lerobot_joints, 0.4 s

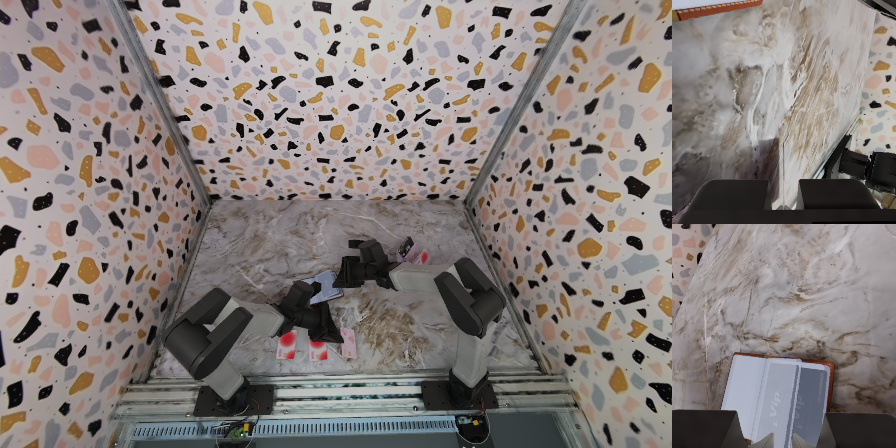R joints 35 110 59 9 -23 31, 322 24 39, 34 71 -62, 37 -70 -61, 15. L joints -37 92 26 18 41 -55, 141 19 37, 0 -83 -56, 1 -56 83, 0. Camera -133 61 883, 66 -4 -75, -3 -100 3
{"right_j1.pos": 34.7, "right_j2.pos": 110.3, "right_j3.pos": 59.4, "right_j4.pos": 8.6, "right_j5.pos": -23.3, "right_j6.pos": 30.7, "right_grip.pos": 20, "left_j1.pos": -37.5, "left_j2.pos": 92.2, "left_j3.pos": 26.3, "left_j4.pos": 18.1, "left_j5.pos": 41.2, "left_j6.pos": -54.9, "left_grip.pos": 0}

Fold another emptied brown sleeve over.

{"right_j1.pos": 34.6, "right_j2.pos": 110.0, "right_j3.pos": 60.1, "right_j4.pos": 8.2, "right_j5.pos": -22.7, "right_j6.pos": 30.5, "right_grip.pos": 22, "left_j1.pos": -37.5, "left_j2.pos": 92.2, "left_j3.pos": 26.3, "left_j4.pos": 18.1, "left_j5.pos": 41.2, "left_j6.pos": -54.9, "left_grip.pos": 0}
